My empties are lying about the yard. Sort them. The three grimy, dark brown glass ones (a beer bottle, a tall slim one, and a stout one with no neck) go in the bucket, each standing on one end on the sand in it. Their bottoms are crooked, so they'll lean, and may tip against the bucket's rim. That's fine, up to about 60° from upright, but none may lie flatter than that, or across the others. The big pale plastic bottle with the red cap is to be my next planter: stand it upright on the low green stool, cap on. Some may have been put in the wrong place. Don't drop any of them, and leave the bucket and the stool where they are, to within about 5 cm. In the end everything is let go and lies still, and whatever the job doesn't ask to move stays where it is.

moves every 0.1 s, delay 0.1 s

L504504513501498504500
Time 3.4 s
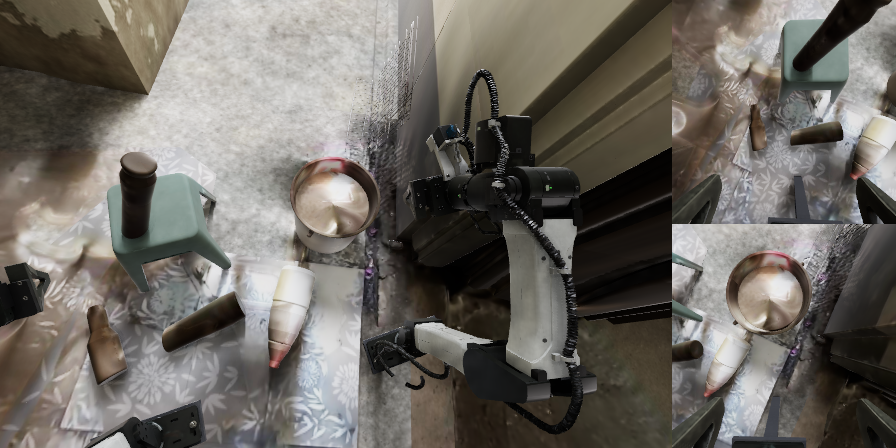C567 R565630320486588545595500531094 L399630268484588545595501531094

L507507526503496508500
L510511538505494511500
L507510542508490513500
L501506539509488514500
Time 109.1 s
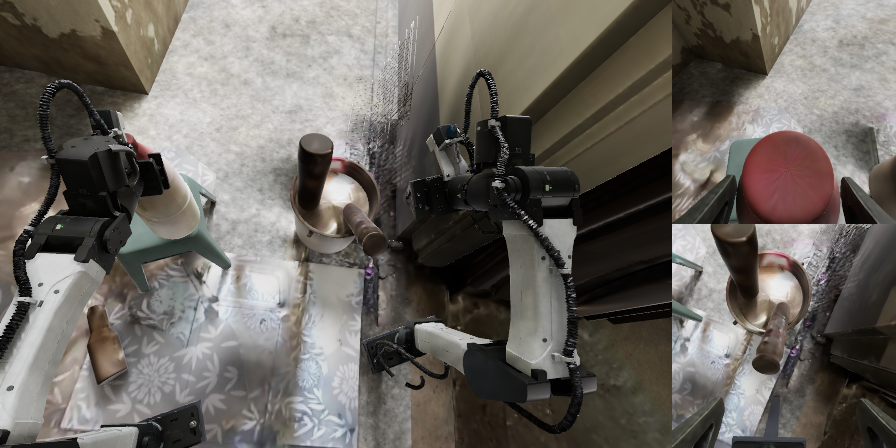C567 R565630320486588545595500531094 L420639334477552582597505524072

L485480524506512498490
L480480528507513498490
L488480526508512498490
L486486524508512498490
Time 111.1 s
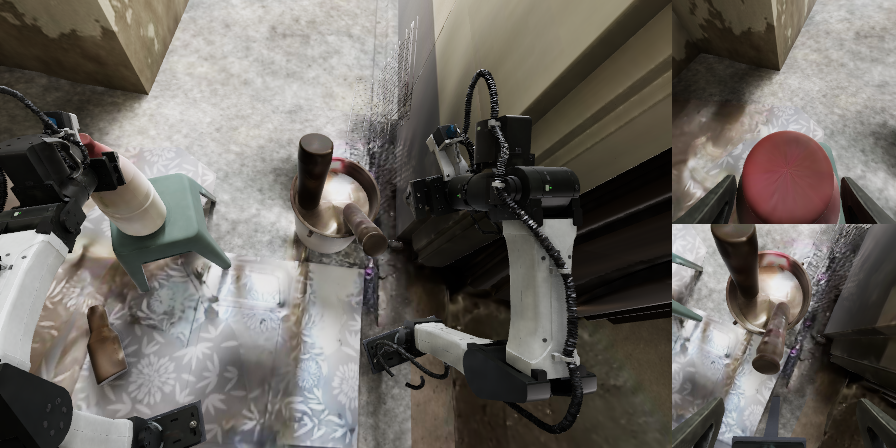C567 R565630320486588545595500531094 L397652340478554581597505523072

L515488518509511499490
L515488518509511498490
L514489517509511498490
L513489516509511498490
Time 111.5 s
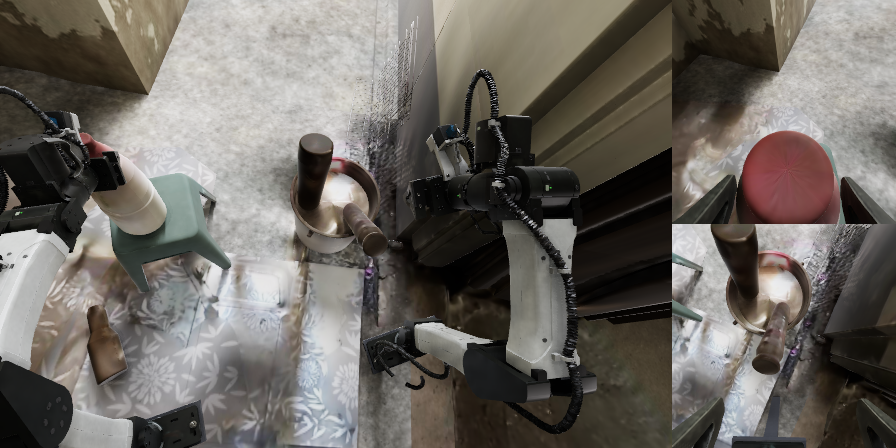C567 R565630320486588545595500531094 L398652341479553582598505522072

L512488513508509498490
L511488510506507499490
L508490506505505499490
L505493504503503499490
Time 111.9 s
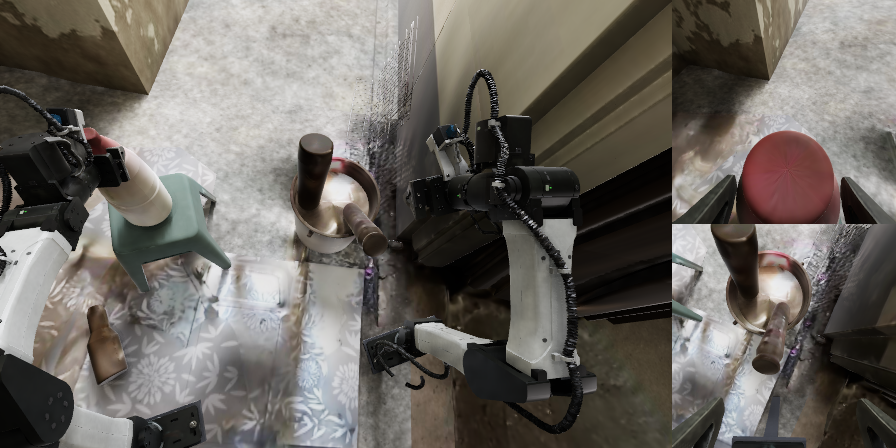C567 R565630320486588545595500531094 L400651344485549586599503515072

L502496502
L501498500
hold
hold
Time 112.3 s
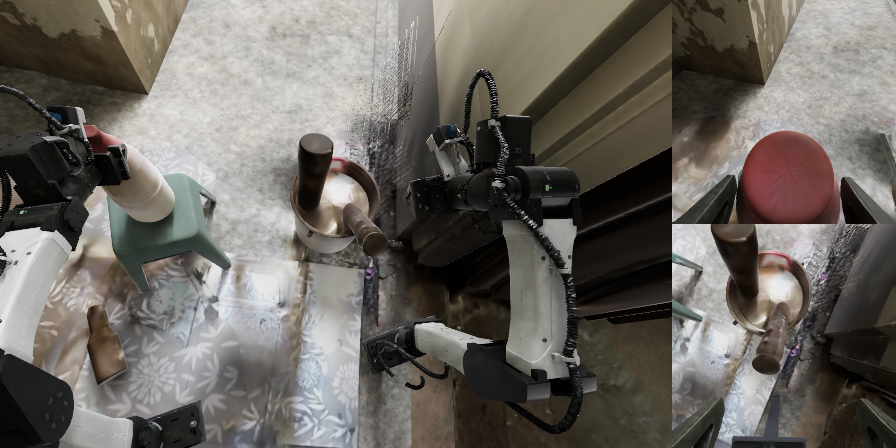C567 R565630320486588545595500531094 L401650344487548587599502513072

hold
L499504500
L499507500
L500510500
L500514500
L500516499
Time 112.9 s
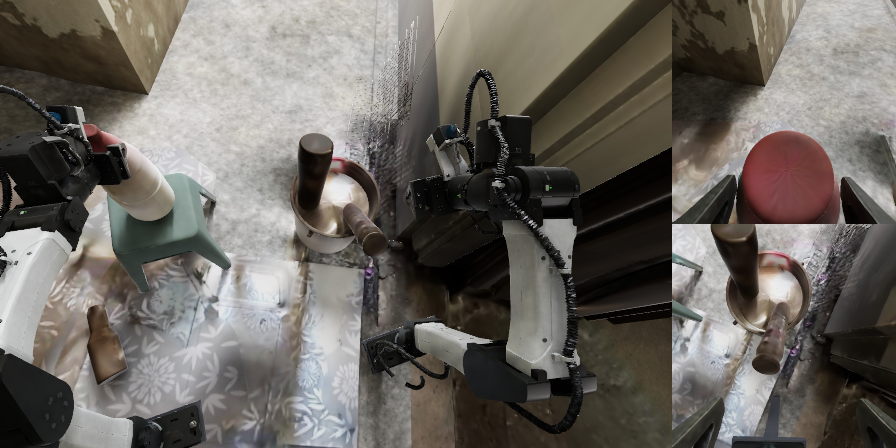C567 R565630320486588545595500531094 L401650345487546588599502514072

L499517499
L499517499
L499516499
L499513498499500500522
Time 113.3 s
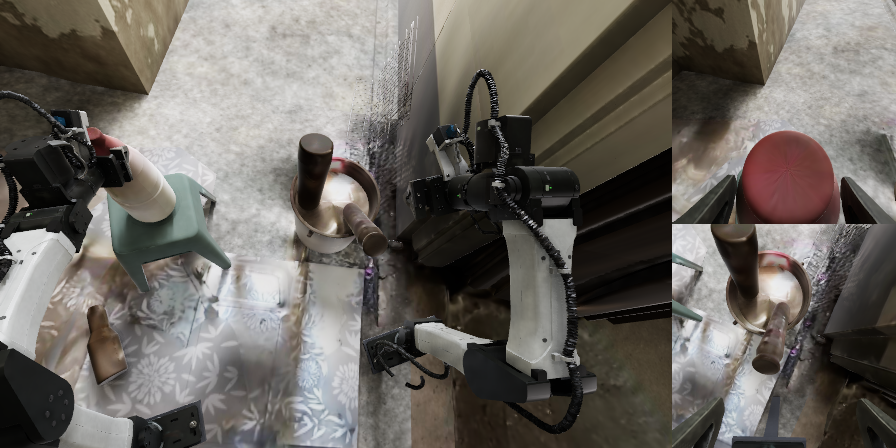C567 R565630320486588545595500531094 L401653345487547587599502514072

L499511498499500500522
L499509499499500500519
L502522493492500498500
L502531489488500497500
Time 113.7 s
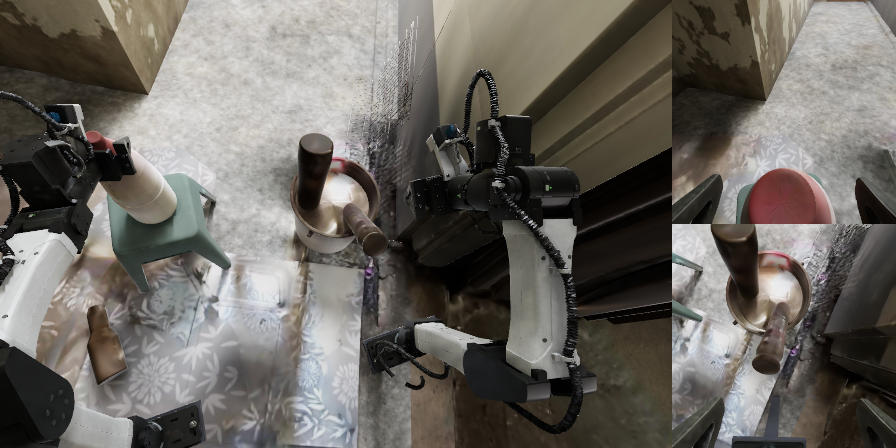C567 R565630320486588545595500531094 L400647347486536592599503514093

L503535488486499497500
L503535488486499497500
L503534488486499497500
L501533488487499497500
L500531489488499497500
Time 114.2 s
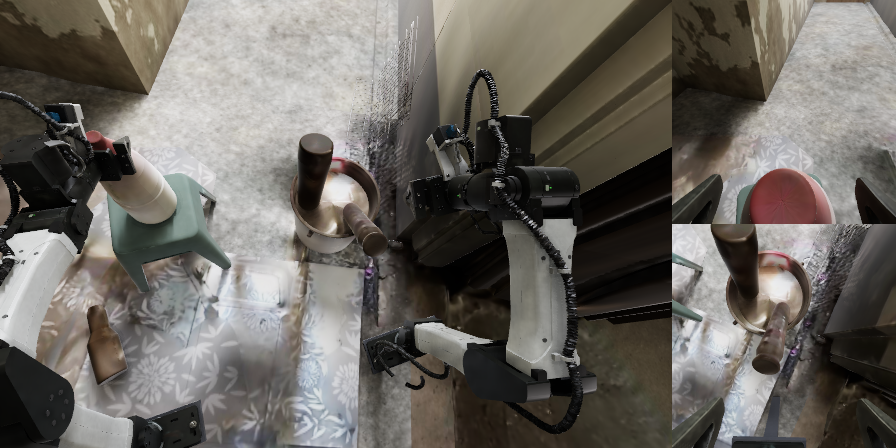C567 R565630320486588545595500531094 L400648347487539591599503513093

L500526490490499498500
L501519493492499499500
L500512496495499499500
L499506498
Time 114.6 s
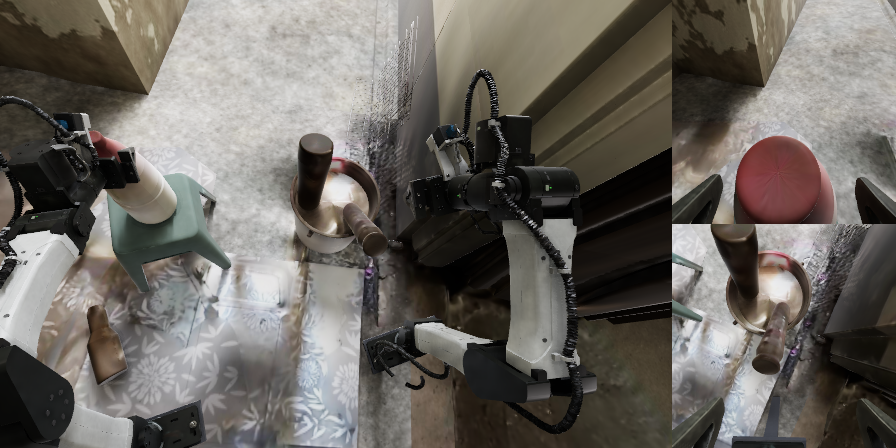C567 R565630320486588545595500531094 L401654344487546588599502513093

L499503499
hold
hold
hold
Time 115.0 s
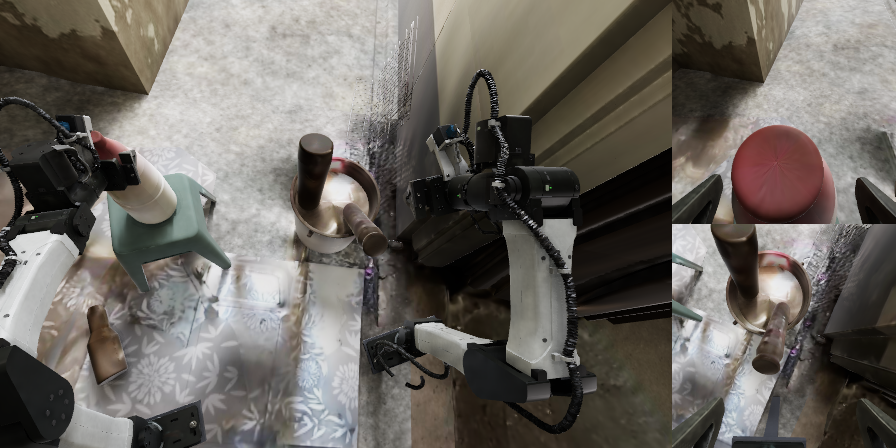C567 R565630320486588545595500531094 L401655344487547587599502513093

L501493492
L503487482
L505476469
L507458459
L505451456504500501500
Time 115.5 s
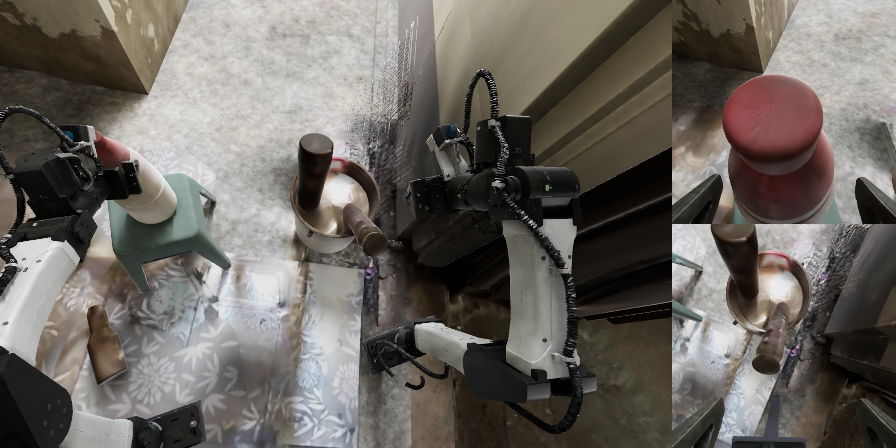C567 R565630320486588545595500531094 L403656337488551585599502513093

L501457454502500501500
L498473457
L493500461494499498500
L490518465491499497500
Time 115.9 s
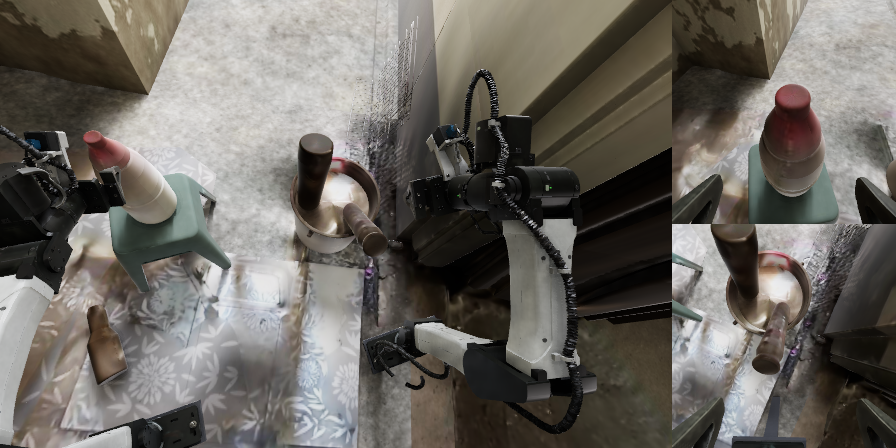C567 R565630320486588545595500531094 L401645324484549586599503517093

L488527467490499496500
L494518476493501496500
L495515480495501497500
L494514483496501497500
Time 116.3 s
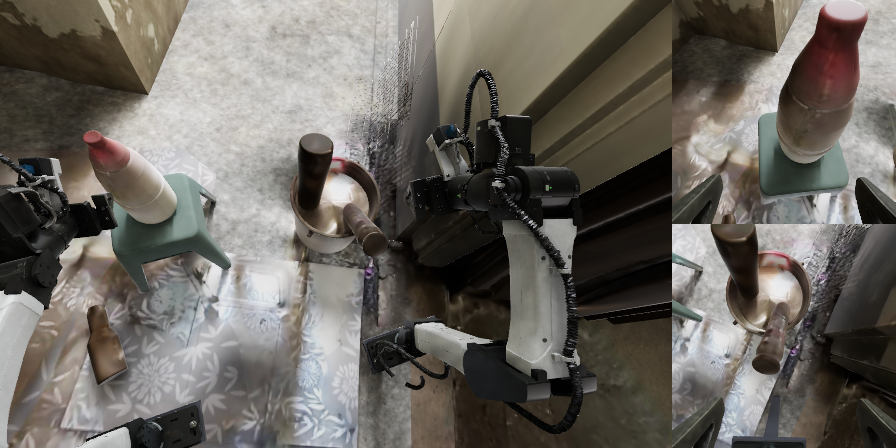C567 R565630320486588545595500531094 L396656316483560578598502521093

L489521481495500497500
L492514485496501497500
L492517487496501497489
L493523488495502496489
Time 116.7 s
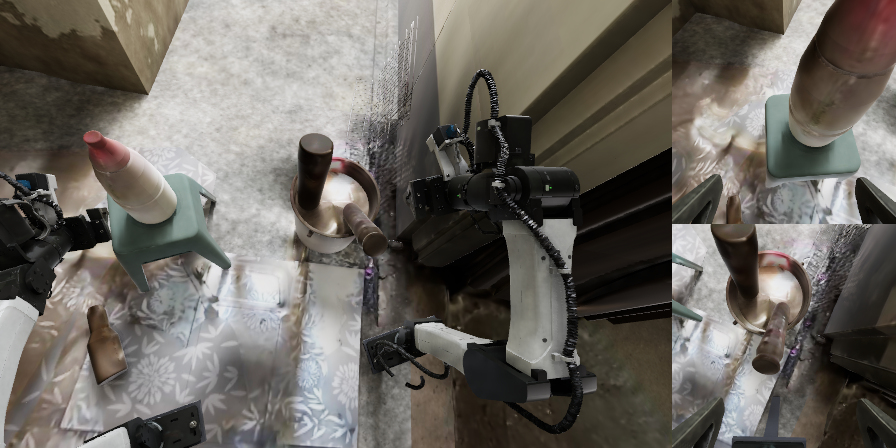C567 R565630320486588545595500531094 L392662310481565573597501524088

L489534485493501496493
L492527490494501496500
L492530491494501496500
L492530491494501496500
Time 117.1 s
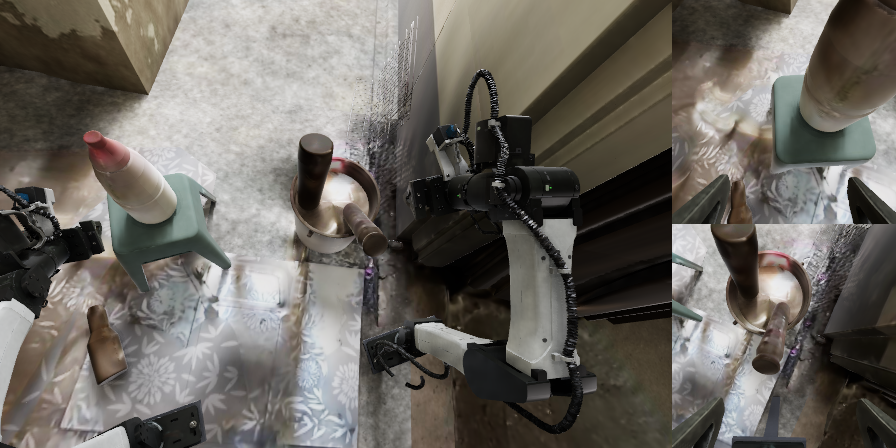C567 R565630320486588545595500531094 L387671306481571568597501526082

L488537487493500495500
L491529491495501496500
L492528491496501496500
L491528492496501496500
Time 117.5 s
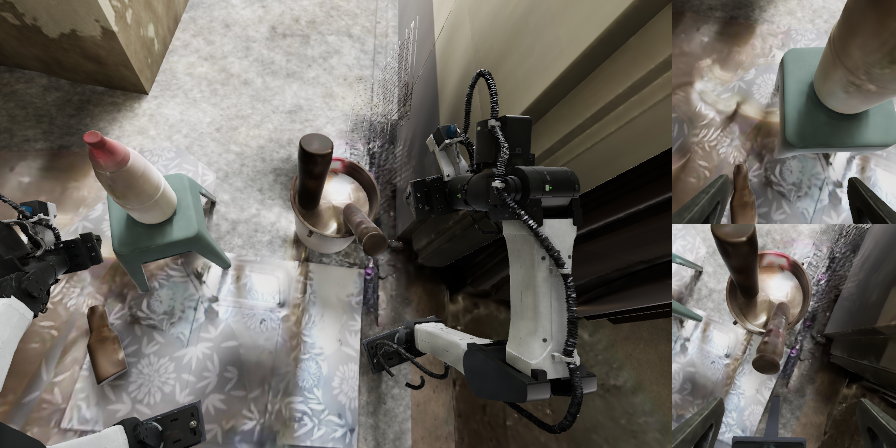C567 R565630320486588545595500531094 L383682301482578560596500529082

L487534490495500496500
L490527494497500497500
L491527493497501497500
L489527493497501497500
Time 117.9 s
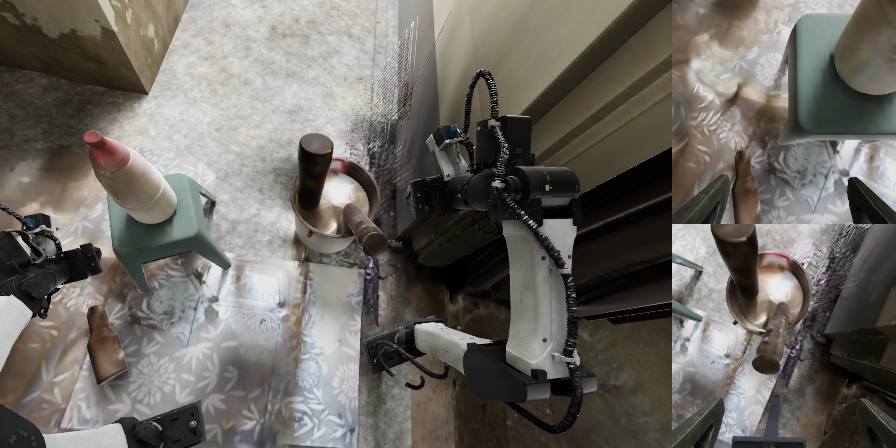C567 R565630320486588545595500531094 L380692296483583553595499531082

L485533491496500497500
L490527493497500497500
L491527492497500497500
L489528492497500497500
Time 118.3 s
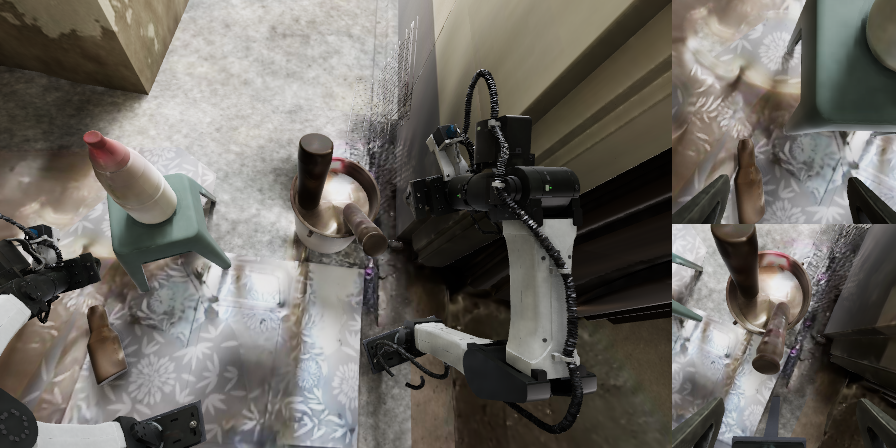C567 R565630320486588545595500531094 L376702292484587547594499534082

L485535488495499497500
L489528491496500497500
L489527492497500498500
L487527492497500499500
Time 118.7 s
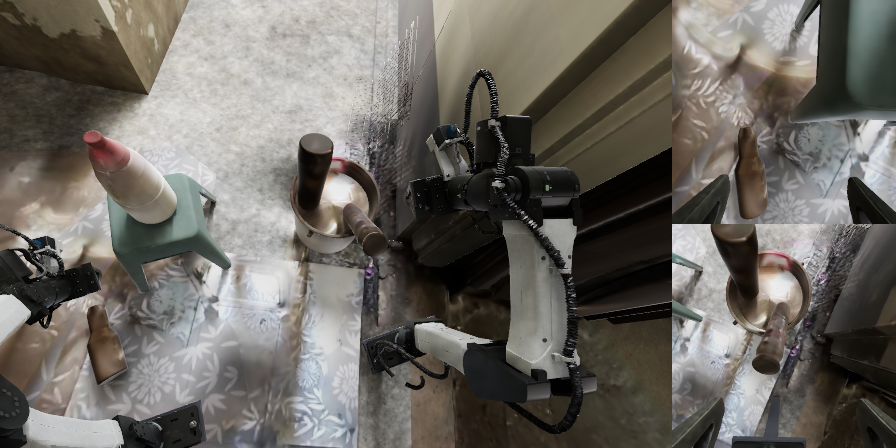C567 R565630320486588545595500531094 L372712287487591540593498536082

L484534488496498498500
L487527491496499498500
L486526492496499499500
L483526493497499500500
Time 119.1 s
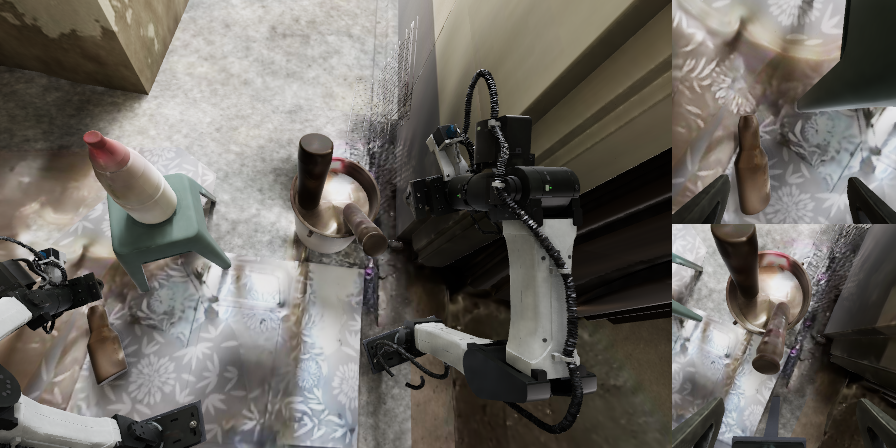C567 R565630320486588545595500531094 L370723282489594534592497538082

L479532491496498500500
L481524494497498500500
L481524495497499501500
L481525496497499501500
